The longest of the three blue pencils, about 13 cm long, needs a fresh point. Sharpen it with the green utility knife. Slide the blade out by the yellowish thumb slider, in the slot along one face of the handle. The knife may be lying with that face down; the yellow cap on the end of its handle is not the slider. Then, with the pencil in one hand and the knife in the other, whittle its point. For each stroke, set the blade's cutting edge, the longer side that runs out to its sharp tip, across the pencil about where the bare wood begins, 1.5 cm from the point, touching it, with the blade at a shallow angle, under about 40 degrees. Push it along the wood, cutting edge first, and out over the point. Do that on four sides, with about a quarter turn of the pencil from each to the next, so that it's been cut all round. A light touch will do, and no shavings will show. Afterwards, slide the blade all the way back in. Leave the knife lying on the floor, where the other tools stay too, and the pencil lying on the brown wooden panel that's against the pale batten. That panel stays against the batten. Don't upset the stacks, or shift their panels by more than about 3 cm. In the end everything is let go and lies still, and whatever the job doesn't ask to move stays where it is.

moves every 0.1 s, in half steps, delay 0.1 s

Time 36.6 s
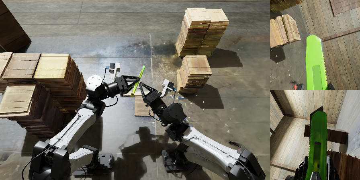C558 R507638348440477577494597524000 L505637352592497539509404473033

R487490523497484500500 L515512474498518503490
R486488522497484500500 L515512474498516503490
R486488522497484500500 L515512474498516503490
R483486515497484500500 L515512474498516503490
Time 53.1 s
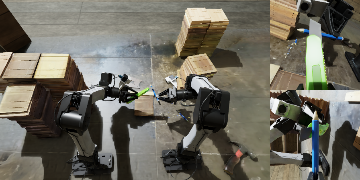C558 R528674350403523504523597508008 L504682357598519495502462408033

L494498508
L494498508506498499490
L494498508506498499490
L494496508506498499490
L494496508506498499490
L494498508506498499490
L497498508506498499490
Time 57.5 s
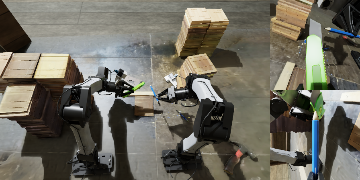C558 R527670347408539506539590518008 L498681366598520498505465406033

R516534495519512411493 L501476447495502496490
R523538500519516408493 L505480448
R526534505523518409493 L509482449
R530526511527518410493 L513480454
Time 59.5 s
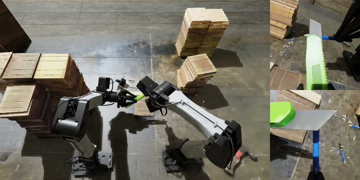C558 R530675341513592536591475532008 L502682350598518497504463407033

R497496508 L501494498
R499498504 L500494500
L500494500
hold
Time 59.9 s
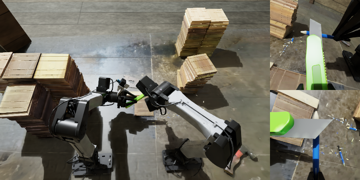C558 R529674343513591539592474530008 L503681350598518497504463407033

hold
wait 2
L504508498
L505516497
L510522497
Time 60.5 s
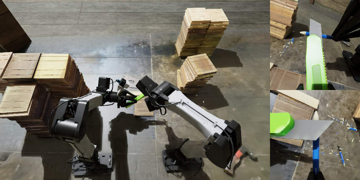C558 R529674343513591539592474530008 L503681350598518497504464407033

L510526500
L512528504
L511532506
L506530505
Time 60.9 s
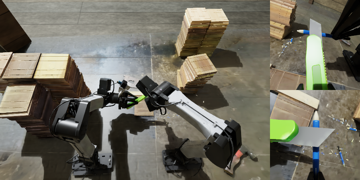C558 R529674343513591539592474531008 L504683349598518497503465406033

L503524505
L496512515
L493504522500500500490
L492506527
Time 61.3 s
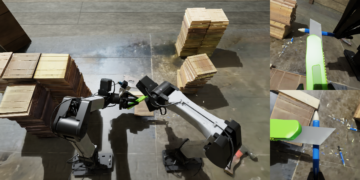C558 R529674343512591539592474531008 L505684349598517497503466406033

L493510528
L492516524
L493518522
L492514524
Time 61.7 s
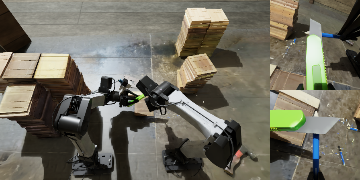C558 R529674343512591538592475531008 L505684353598518497503467406033

L492512524
L490512523
L488510521
L487510520
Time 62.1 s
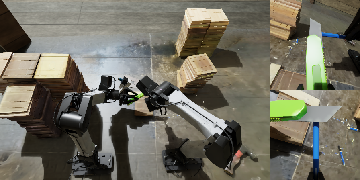C558 R529674343512591539592475531008 L504684356598519497504467406033

L487510520
L486508525494502498490
L485504526492502497490
L483504535502496501490
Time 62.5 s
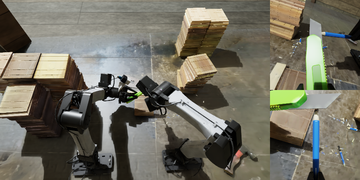C558 R529674343512591539592475531008 L503684360598520498505468405033

L482508539510488503490
R500500500496500512493 L491520534524478508490
R500500500492500527493 L499530530540468514490
R498500499485500549493 L506530525550460517490
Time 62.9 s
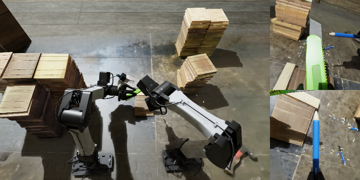C558 R529674343512592538592476531008 L502685363598521502508472404033

R491504495480496565493 L514512531563456516490
R483510492475492574493 L518500539573456517490
R472512491473486580493 L514496544575454515490
R465510490473482583493 L512496537575452515490
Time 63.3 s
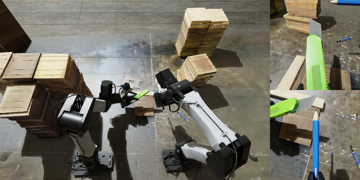C558 R534673344489594532597503524008 L504693361593529523526493404033

R460504489475480587493 L512494527573450514490
R457500487477480591493 L512492507558460510490
R456500488477480594493 L511488496543470506490
R459498488476482596493 L505484487529478502490
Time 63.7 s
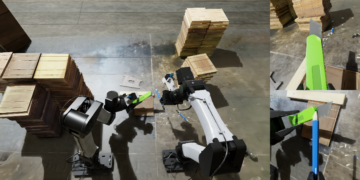C558 R534675344449584520586547520008 L508696359584526547541525412033

R461492488478484597493 L507484478521482499490
R465486486479486598493 L498472476517486498490
R468482483479488598493 L490454480515490497490
R471478482482492585493 L481440495514490495490
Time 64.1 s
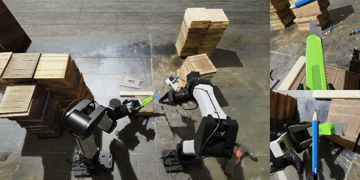C558 R532677345419558510558580514008 L510697352582525552544532416033

R474474485486496570493 L478446503508492496490
R478470486492498552493 L479478504500494500490
R485478486492500537493 L484494505
R489482489490502525493 L485502506
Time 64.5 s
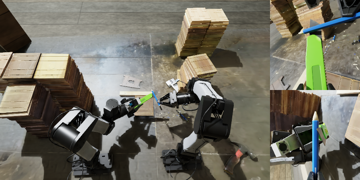C558 R530676344405532504532594512008 L509688351581520555546535419033

R492484491491504518493 L489506504
R493488492490504515493 L492504504
R493490492487504513493 L495504503
R493492492487504513493 L495502503
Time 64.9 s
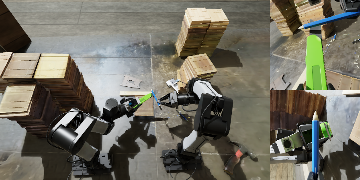C558 R529675344404528504528595513008 L508688352581521555547535419033

R495496493487504510493 L493502505
R495498496489502507493 L495502503
R498498499495500503493 L496502502
hold
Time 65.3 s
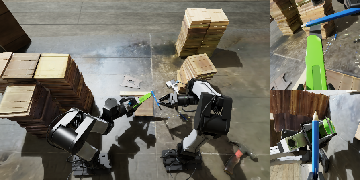C558 R529674343403524505524597508008 L507688352580521556547535419033

hold
hold
hold
hold
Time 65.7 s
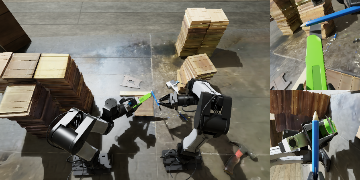C558 R529674343403523504523597507008 L507688352580521556547534419033

L499500494
L500500487
L500500487
L501492493
L501484498
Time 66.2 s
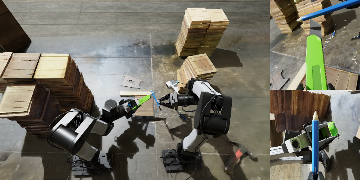C558 R529674343403523504523597507008 L506690350580523555547533418033

L500482500
L500486500
L500490500
L501492498
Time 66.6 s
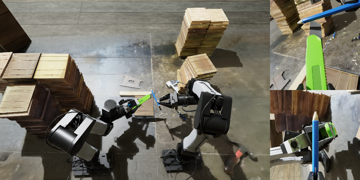C558 R529674343403523504523597508008 L506689350580522556547534419033

L501492498
L501492498
hold
hold
L500506500
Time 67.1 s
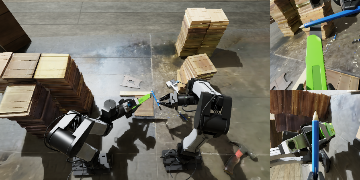C558 R529674343403523504523597508008 L506687350580520556548535419033

L500506500
L500504500
hold
hold
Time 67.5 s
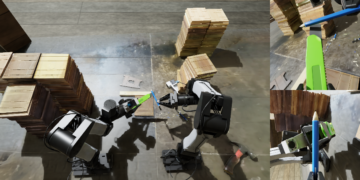C558 R529674343403523504523597508008 L506688350580521556548535419033

hold
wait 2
L503492500
L503482500501498498490
L502470504504500498490
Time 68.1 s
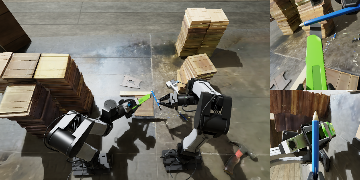C558 R529674343403523504523597508008 L506688350580521556548535419033

L501460511505500497490
L499464514
L499462514
L501464511505500497490
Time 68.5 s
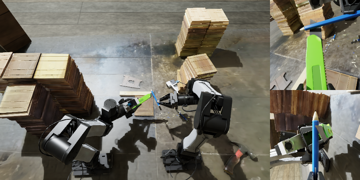C558 R529674343403523504523597508008 L506686350580522556547534419033

L501466511508500496490
L499472517509500495490
L500476523509500495490
L497476526508502496490
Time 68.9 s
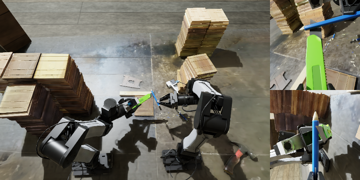C558 R529674343403523504523597508008 L506685349580524556547533418033

L495476529508502496490
L495474529508502496490
L495474529508502496490
L496476528507504498490
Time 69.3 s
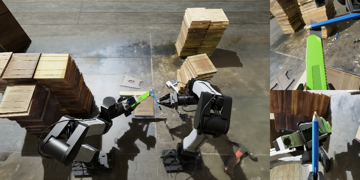C558 R529674343403523504523597508008 L505685352579523557548533419033

L496478528507504498490
L496476528508504496490
L498474529511504496490
L499478527510504497490
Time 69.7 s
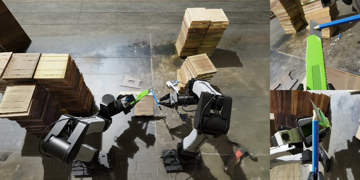C558 R529674343403523504523597508008 L503684355579523557549533419033

L499480527510504497490
L499488524507504498490
L498494522507504498490
L498504522507504498490
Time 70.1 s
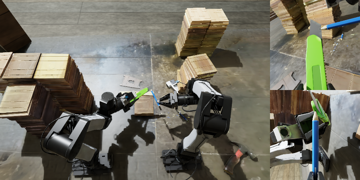C558 R529674343403523504524597508008 L503684358579523557549533419033

L499510524507504498490
R498500499503502492493 L507512523507504498490
R498500499505502484493 L512510520510504497490
R498498499514502463493 L520506516511504496490
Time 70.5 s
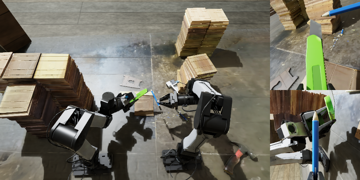C558 R529674343403525504525597507008 L502690359579525556548531418033

R500496500520500445493 L523506513512502497490
R500498503524500430493 L528504507512502497490
R505506507523504422493 L528502504514500495490
R510508516525508416493 L522498494511498496490
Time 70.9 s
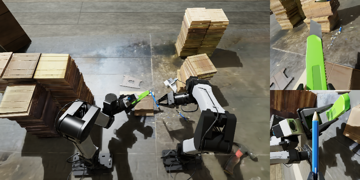C558 R528673341412548505548586518008 L506694359580525555547532418033

R516504522531510412493 L517496485509498495490
R519500528533512412493 L511492476507498495490
R522498530535514413493 L510492475505498497490
R525496533537516414493 L508486473505496497490
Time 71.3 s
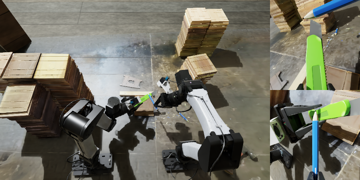C558 R526675339439579509577557529008 L509695355580524555546534418033

R527492534540516417493 L505478474507496495490
R527486537541516418493 L495464481508496493490
R530480536543516419493 L487456487508496493490
R530480536541518428493 L484458495507496495490
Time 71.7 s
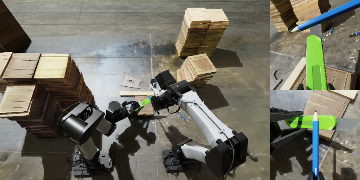C558 R526677338475595519591516537008 L509694350580523555546534418033

R531482532538518436493 L482470496
R529480531533516452493 L484488498
R528476529528516464493 L486496499
R525476527522514479493 L490494503
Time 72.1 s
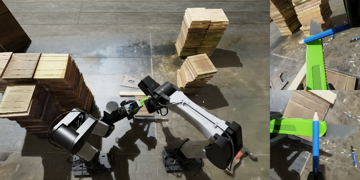C558 R526677339501595530591487538008 L508689349580521556547536419033

R521478522517512488493 L493492502
R514478518515508494493 L496492502
R505478516514506498493 L496494502
R503478515513504500493 L496494502
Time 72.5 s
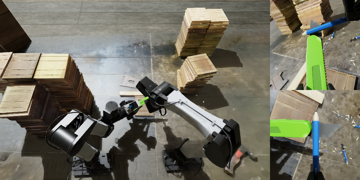C558 R529676341512593535591476533008 L507689349580522556548535419033

R500480513510504500493 L497494500
R498484509508502503493 L500496500
R498490506
hold
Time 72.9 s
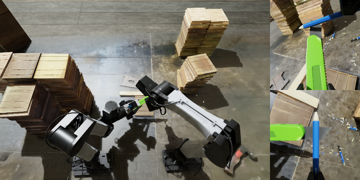C558 R529674343513592538592474530008 L507689349580521557548535420033

hold
hold
hold
hold
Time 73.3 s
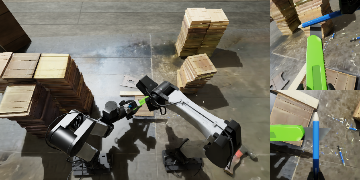C558 R530674343513591539592474530008 L507689349580521556547535419033

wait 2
L500484510503500500490
L501470521505500497490
L501466518
L502468514
R500504497 L499470507
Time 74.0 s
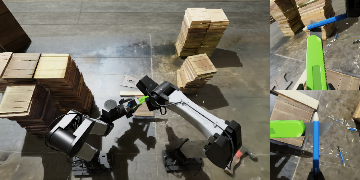C558 R529674343512591539592475530008 L506687351580520557548535420033

R500504497 L499468507
R502504497 L501468508
R504504495 L504470508506502499490
R504504495 L505476514507502498490
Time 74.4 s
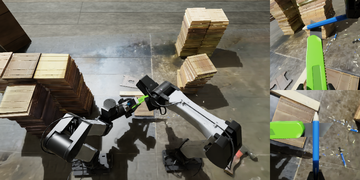C558 R529673343511591540592476530008 L506686350580522556548534419033

R502504497 L504482518506502499490
R504504498 L503480522506502499490
R504504498 L499480527506500499490
R504504498 L496480528507500501490
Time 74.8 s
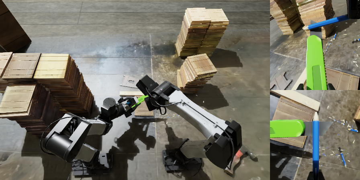C558 R529673343511591540592476530008 L505686351580522556547533418033

R502504497 L496480525507502501490
R502504497 L499482524506502499490
R502504497 L500484526506502499490
R504504498 L500482526507502501490
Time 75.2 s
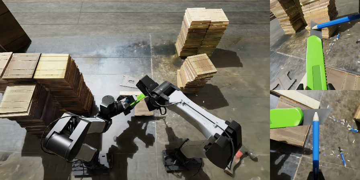C558 R529674343511591539592476530008 L504685354580522556548533419033

L500482526508502499490
L502484524507502501490
L502486524507504501490
R498498503 L480504525507504501490
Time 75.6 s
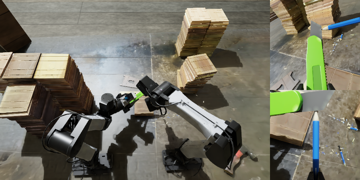C558 R529674342512592538592475530008 L503684357579521557549533419033

R496498505 L457524525504504501490
R496498505 L444516520486504489490
R496498505 L445490508468506475490
R496498505 L469450491454508461490
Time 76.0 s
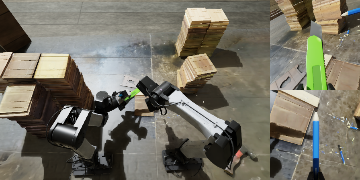C558 R530674342513592538592475531008 L494687362578521558552529420033

R496498505 L489428481442510454490
R499498504 L503412477435512450490
R499496504 L506416477427510448490
R486520517498488506493 L504430478418508449490
